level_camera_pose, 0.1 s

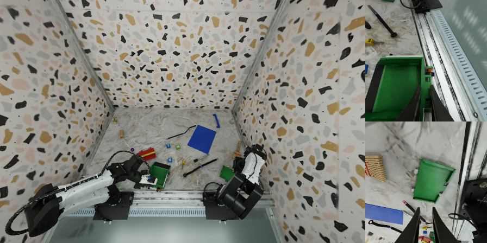R 349 785 278, -9 99 9, -19 8 -98, 23. L -148 815 197, 69 70 -18, -25 0 -97, 18. Camera 872, 3 76 64, 100 -4 0
R587696320491599509481508402023 L463704299569570482475500403018

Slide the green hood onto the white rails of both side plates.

R590698313496600509472508404022 L463704299568571482475499403000
